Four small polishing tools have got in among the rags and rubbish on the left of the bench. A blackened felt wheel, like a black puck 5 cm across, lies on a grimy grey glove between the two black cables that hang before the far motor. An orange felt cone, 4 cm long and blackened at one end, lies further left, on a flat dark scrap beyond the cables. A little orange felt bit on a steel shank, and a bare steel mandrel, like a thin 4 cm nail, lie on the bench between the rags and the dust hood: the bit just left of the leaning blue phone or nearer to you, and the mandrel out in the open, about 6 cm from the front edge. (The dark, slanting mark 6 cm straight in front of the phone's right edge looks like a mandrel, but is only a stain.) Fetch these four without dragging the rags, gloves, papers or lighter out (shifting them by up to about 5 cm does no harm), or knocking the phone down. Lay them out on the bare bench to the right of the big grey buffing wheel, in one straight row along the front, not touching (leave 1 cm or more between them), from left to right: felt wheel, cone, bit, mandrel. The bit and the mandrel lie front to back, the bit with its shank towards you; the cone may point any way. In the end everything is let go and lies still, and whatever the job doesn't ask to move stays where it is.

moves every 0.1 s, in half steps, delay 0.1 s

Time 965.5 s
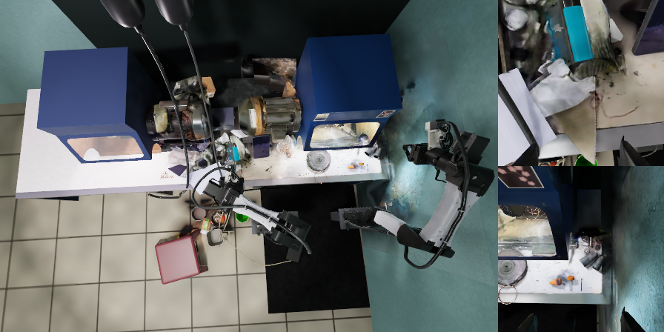C579 R651711312496583555600500507059 L484772290505581558600495498058

L398454496520480513500
L396456497520478513500
L396458497519476511500
L402460499518476509500
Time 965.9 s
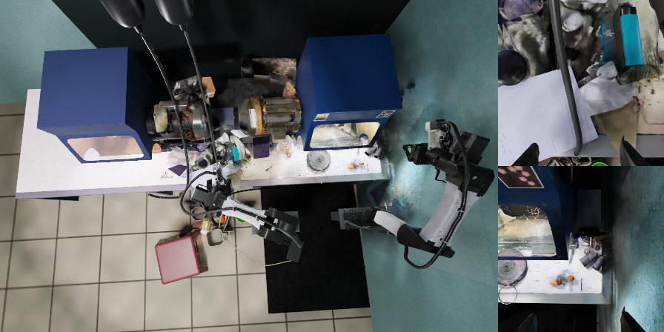C579 R651711312496583555600500507059 L470772289497578563600497509058

L427460500515482508500
L443466510513488509500
L450472520512492510500
L451476524512494510500
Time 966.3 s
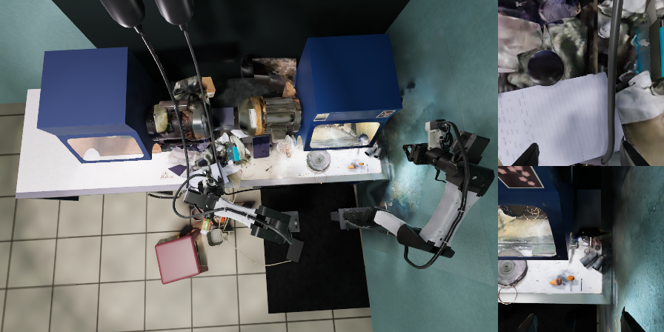C579 R651711312496583555600500507059 L460773289491576565598496518058

L458474523509494509500
L464470522509496509500
L466466521509498509500
L467466518508498512500
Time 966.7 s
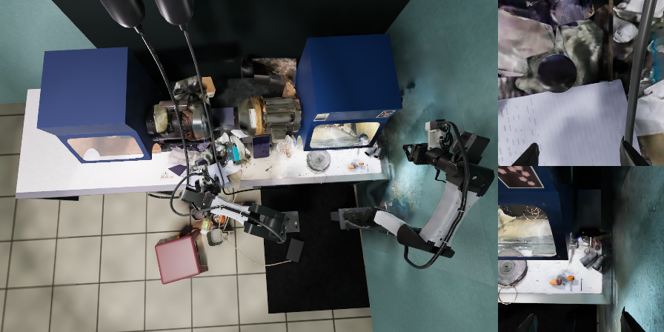C579 R651711312496583555600500507059 L457776291490575566598495520058

L465466519508498512500
L468466520508498512500
L467466518508498512500
L471464514508498512500
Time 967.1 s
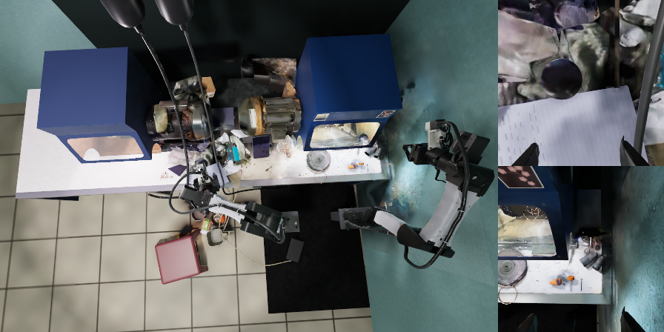C579 R651711312496583555600500507059 L455778293490574566598495521058

L474460510506498513500
L476458510506498513500
L476458510506498513500
L475458508506498513500
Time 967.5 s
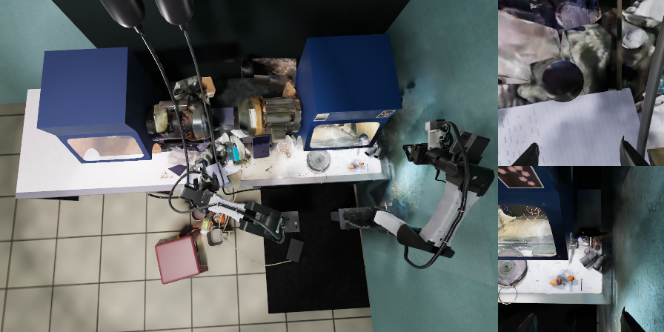C579 R651711312496583555600500507059 L455778293490574566598494521058

L475458508506500513500
L480462505505500511500
L488472503504500509500
L494480501503500505500
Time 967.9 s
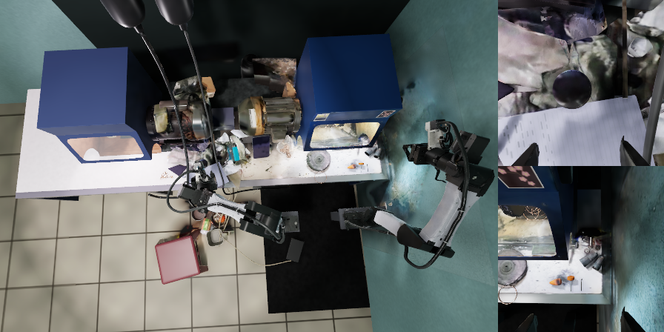C579 R651711312496583555600500507059 L452776294488573567598497521058

L496482502
L498486501
L500492500
hold
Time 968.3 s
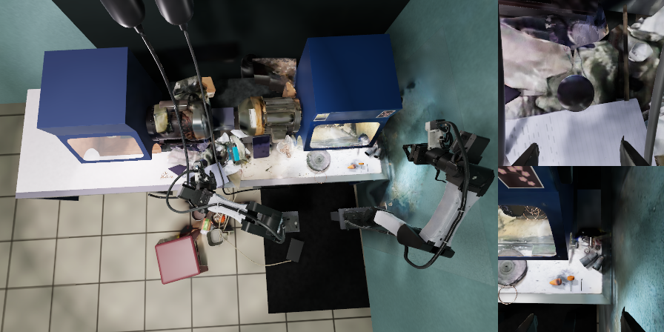C579 R651711312496583555600500507059 L451774294486572568598499521058

hold
hold
L497508508500492500500
L495516518500486500500
L497534530498478496500
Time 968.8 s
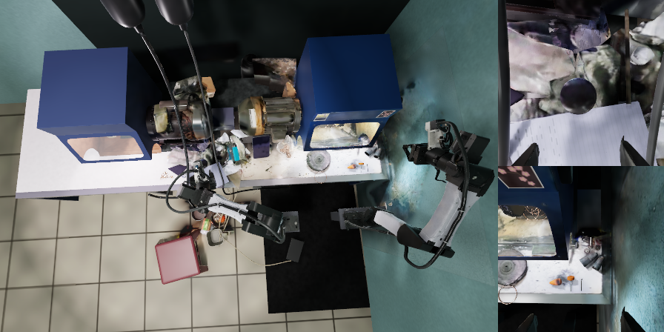C579 R651711312496583555600500507059 L450772296483571569597501523058

L507558532495472489500
L506570526493476486500
L503576516490480485500
L503584510488486484500
